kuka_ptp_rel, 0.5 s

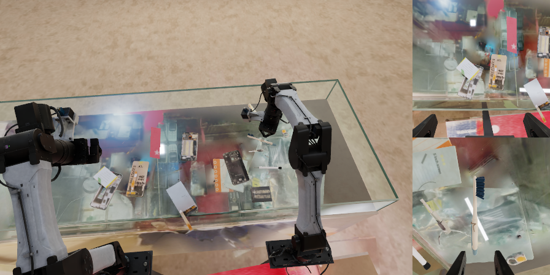R joints 4 133 117 -74 0 -60, 453 -270 67, 0 0 -100, 89 -45 0, 32. L joints 14 76 97 -85 7 11, 267 346 310, 45 0 -89, 1 -100 1, 95. Camera -99 7 923, 54 -3 -84, -7 -100 -2

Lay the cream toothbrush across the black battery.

R: PTP_REL {A1 0.87, A2 -0.20, A3 -8.92, A4 8.18, A5 -0.02, A6 1.32}
R: GRIP(31.0)
